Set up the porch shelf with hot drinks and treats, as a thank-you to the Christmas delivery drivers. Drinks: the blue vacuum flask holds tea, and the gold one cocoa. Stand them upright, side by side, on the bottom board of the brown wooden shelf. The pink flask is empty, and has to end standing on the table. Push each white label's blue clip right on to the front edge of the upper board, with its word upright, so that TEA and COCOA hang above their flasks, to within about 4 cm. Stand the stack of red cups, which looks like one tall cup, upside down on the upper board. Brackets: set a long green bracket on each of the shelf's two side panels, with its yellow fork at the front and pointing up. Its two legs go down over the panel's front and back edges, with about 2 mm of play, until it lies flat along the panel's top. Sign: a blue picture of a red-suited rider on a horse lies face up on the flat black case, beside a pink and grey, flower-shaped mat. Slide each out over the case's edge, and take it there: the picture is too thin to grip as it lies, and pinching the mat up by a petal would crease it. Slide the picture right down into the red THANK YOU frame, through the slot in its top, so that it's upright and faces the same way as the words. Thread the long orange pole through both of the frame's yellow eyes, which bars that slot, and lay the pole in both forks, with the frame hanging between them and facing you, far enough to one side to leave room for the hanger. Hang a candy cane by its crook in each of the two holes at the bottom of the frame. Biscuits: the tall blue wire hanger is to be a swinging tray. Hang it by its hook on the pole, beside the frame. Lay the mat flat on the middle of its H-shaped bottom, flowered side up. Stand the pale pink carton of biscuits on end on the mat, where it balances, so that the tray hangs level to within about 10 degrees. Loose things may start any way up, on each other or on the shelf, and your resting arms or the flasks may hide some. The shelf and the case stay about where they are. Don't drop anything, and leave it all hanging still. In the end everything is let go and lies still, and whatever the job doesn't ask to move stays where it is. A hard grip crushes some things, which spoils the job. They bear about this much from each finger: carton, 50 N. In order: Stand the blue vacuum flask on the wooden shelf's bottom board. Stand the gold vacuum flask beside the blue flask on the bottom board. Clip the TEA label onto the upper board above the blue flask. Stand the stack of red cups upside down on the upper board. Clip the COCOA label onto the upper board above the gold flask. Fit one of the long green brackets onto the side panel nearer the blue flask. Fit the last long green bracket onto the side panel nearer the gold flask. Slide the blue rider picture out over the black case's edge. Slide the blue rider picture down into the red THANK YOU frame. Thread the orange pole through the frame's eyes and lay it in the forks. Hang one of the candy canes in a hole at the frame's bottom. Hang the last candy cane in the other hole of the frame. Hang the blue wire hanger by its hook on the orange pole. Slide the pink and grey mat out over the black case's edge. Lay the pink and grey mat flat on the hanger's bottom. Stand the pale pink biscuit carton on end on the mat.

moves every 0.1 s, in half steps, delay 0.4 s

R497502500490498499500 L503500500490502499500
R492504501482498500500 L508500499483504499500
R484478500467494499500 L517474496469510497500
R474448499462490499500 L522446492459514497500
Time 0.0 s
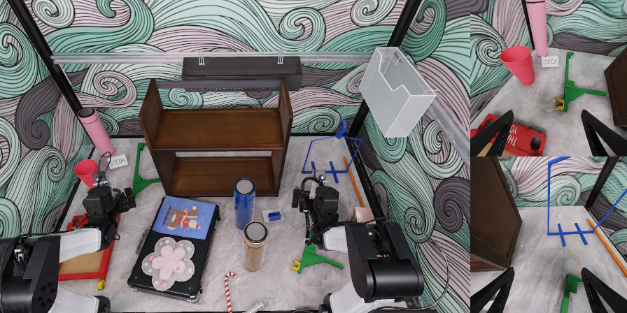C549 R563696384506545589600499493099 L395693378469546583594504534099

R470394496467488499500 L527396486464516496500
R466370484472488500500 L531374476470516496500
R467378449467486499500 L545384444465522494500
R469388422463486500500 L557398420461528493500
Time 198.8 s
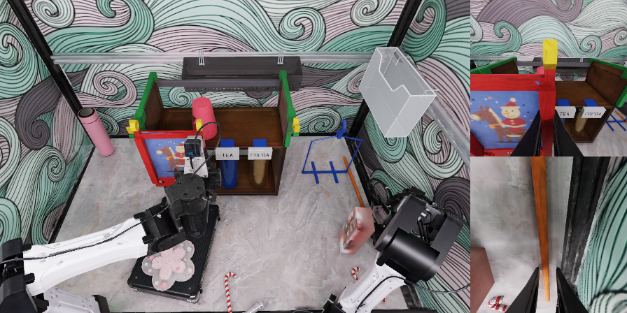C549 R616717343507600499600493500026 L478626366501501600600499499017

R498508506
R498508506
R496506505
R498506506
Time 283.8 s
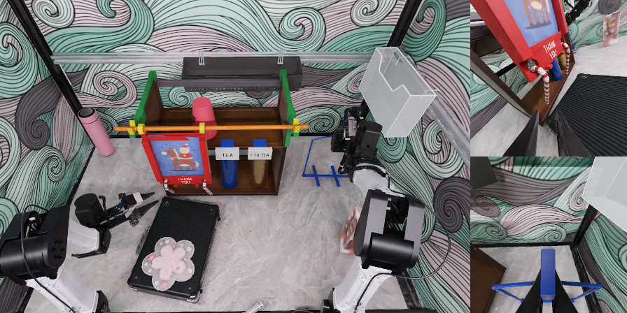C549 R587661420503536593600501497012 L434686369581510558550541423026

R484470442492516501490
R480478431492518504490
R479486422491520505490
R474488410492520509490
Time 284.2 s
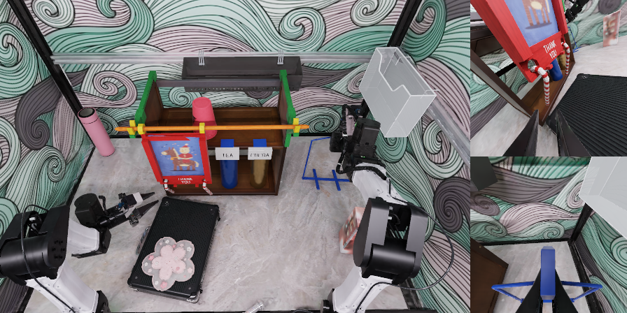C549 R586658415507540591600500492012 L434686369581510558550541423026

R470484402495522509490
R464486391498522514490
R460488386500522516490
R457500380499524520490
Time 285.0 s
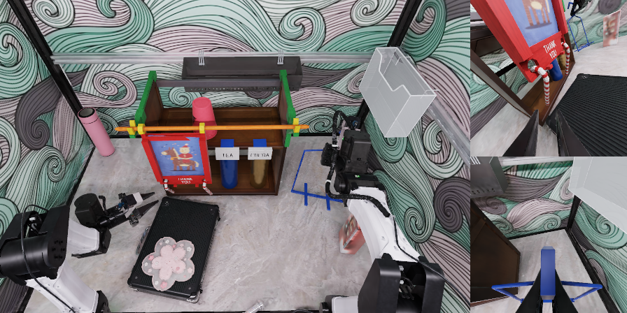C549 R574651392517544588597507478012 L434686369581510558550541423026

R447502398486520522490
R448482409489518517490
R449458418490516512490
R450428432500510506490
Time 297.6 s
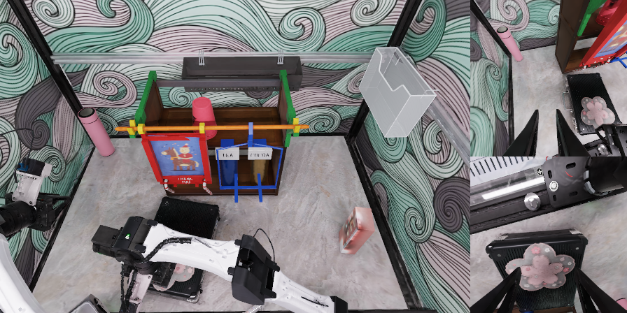C549 R444692310493600500403493523079 L395640339518563575597501475026

R523514482493496486500
R523518485493498486500
R519516490495498488500
R512512492496500492500
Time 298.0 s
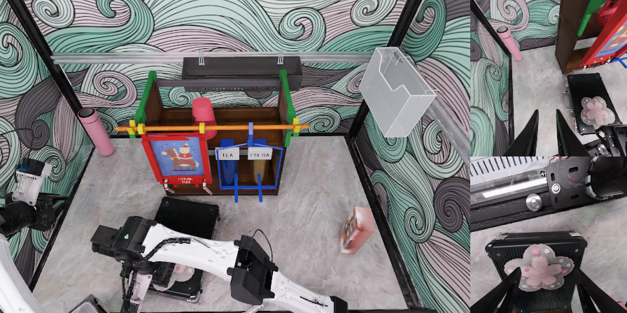C549 R444692309493600499402493520079 L395640339518563575597501475026

R505506497
hold
hold
hold
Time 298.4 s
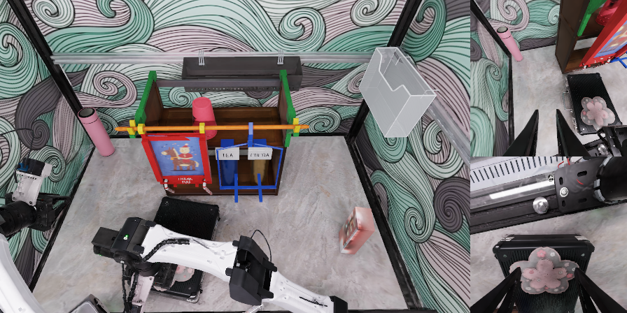C549 R447693308498600496402499519079 L395640339518563575597501475026

hold
R493504505502500504500
R489510507502500507500
R490526512502500507500
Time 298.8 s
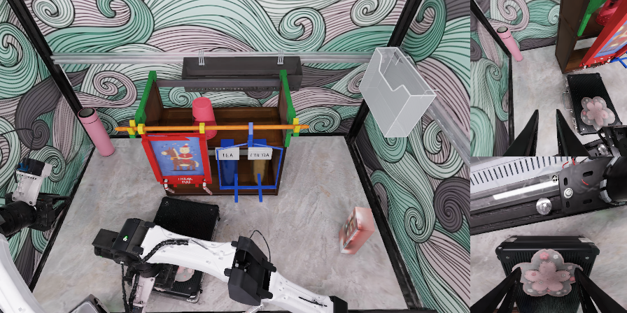C549 R447694307500600495402501519079 L395640339518563575597501475026

R489532517502500510500
R491524516504500511500
R493514515503500513500
R493506515504502511500
R494510516502502507500
R494512516502502507500
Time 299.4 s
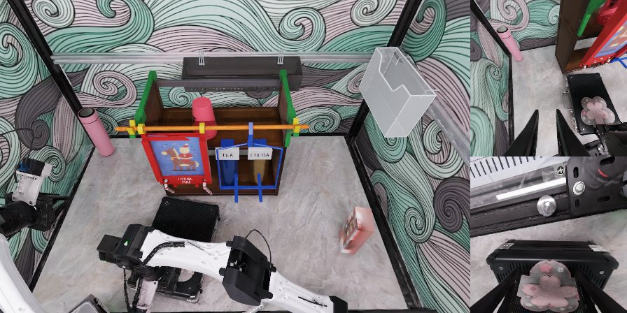C549 R449702307503600494402504519079 L395640339518563575597501475026

R496514515
R497512513
R496512515
R496512515
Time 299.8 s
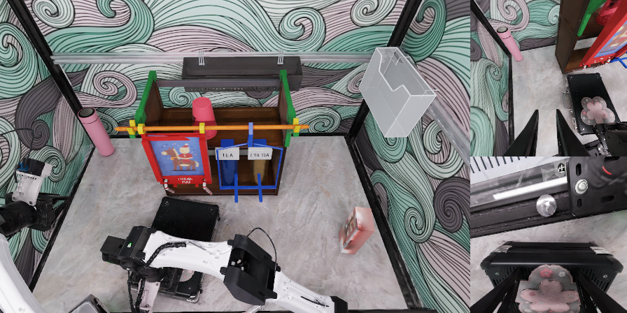C549 R449703307501600495402502519079 L395640339518563575597501475026

R498512514
R498512514
R498512514
R498512514
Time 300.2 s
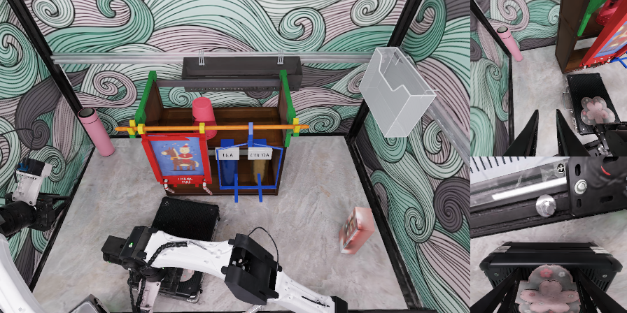C549 R449703307500600494402501519079 L395640339518563575597501475026

R498512514
R498512514
R498512514
R498512514
R498512514
R498512514
R500512516
R499512517
R504510527
R507510535504498501500
R517510548
R524510559507498501500
R531510568508498499500
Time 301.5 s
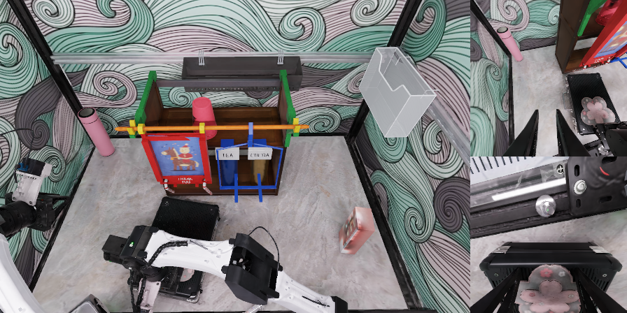C549 R449703307499600494402501519079 L395640339518563575597501475026

R535510574510498498500
R538512573511498496500
R542512574512498495500
R546512575512500495500
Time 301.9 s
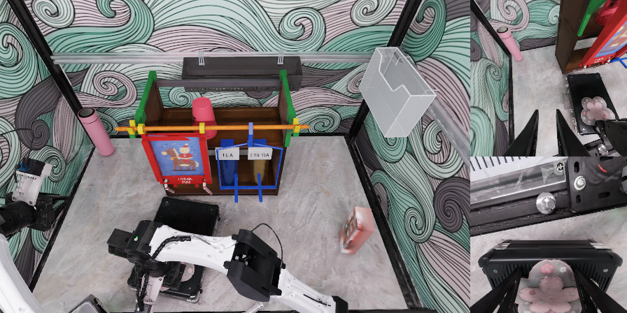C549 R450703310497600491402499519079 L395640339518563575597501475026

R546512575514498493500
R500500500500500500500
R500500500
R495500496
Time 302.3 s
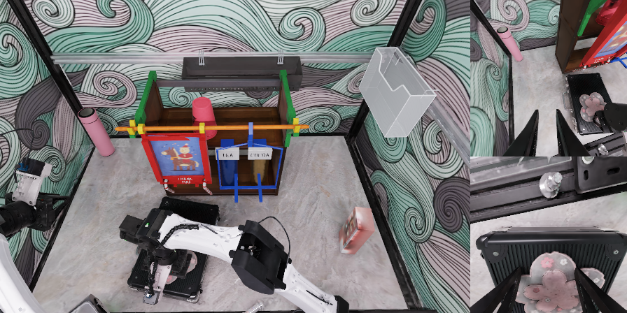C549 R453703317495599490402497519079 L395640339518563575597501475026

hold
R496500499
R498496499
R498492499
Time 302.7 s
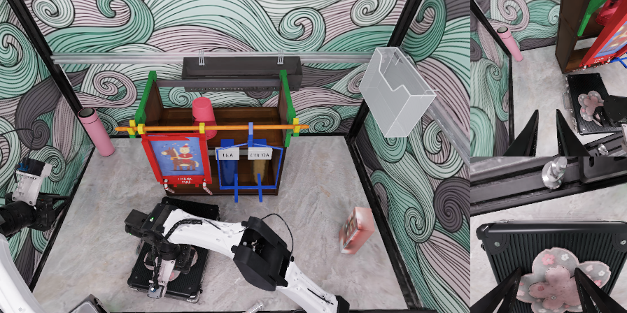C549 R455703319495599490402497519079 L395640339518563575597501475026

R507478495500502494500
R513464490498502493500
R490438499501500508494 L505516497492502509515
R465422507504500527494 L511532493485504518515
R459402515507498550487 L517572480464508540522
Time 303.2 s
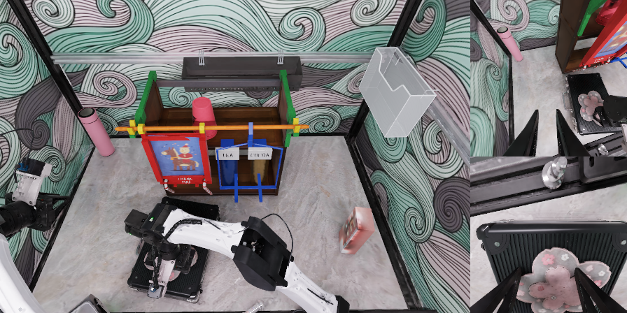C549 R455702319495599489402497519079 L395640339518563575597501475026

R460386519510496569490 L520606464445508559515
R496376520511492583486 L542624457440518562523
R517372527512490591491 L553626456443526562515
R534390531513486600486 L568626460445536556518
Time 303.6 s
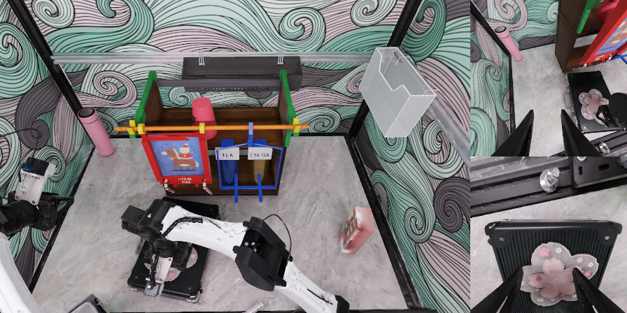C549 R453698319492599490402494519072 L396641339518566573596505472044

R534406531515484604491 L576624462446542552511
R537428534519484608487 L581624463446546549506
R543438536522484607491 L583626463443548546500
R544452534526486600489 L570626460442546548500
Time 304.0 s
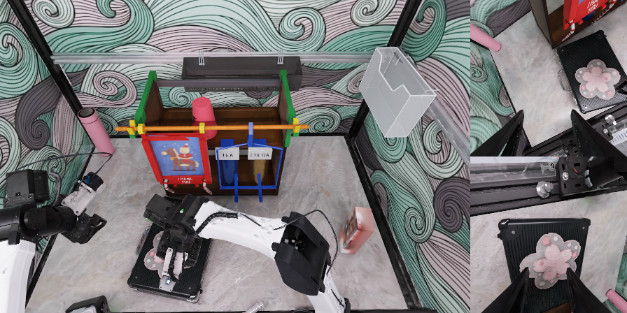C549 R460687320465593490407467518054 L410658335512586550583519447072

R544460534528488591493 L559618458446544546500
R534464528531488578491 L532590465459532539500
R528466526531490568494 L512566471470520532500
R518464523532490561500 L491536479484508523500
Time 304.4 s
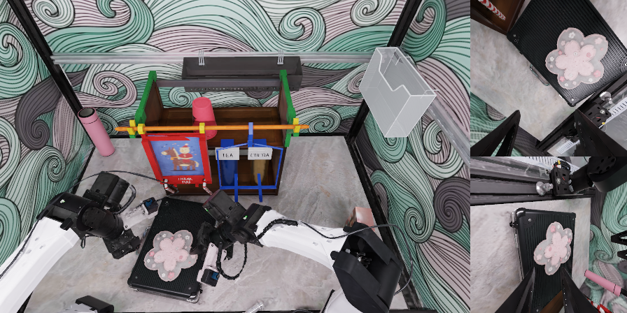C549 R474688324432573490427434518038 L429677330505598519555513417080

R515466520532492553500 L483518483491502516500
R513472519530494546500 L479508485496502515500
R513482519526494537500 L479506485497502513500
R513486516523496532500 L479506485497502513500
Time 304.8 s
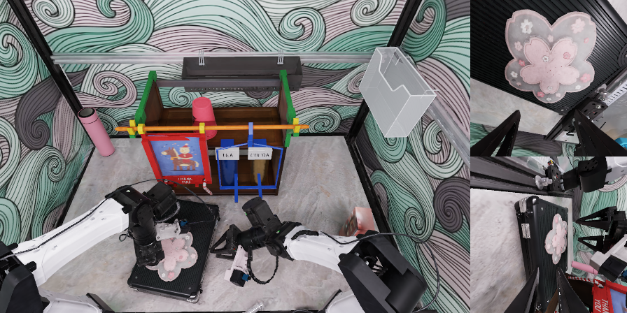C549 R484693327414551494449415515028 L439691327492600497537500407080

R511488515521498528500 L479506485497502513500
R511488512521498525500 L482506485495500512500
R510490513519498521500 L485502487495500509500
R508488515517500520500 L489500491498500506500
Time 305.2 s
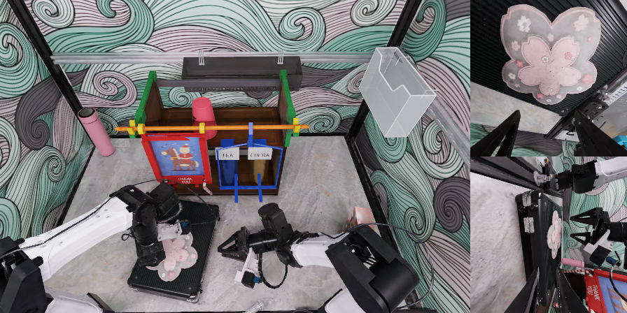C549 R488696329407537496463408510027 L438692327491599496536499407080

R508488512517500517500 L494500492
R508490509517500517500 L497500495
R507488511517500517500
R507488514517500517500
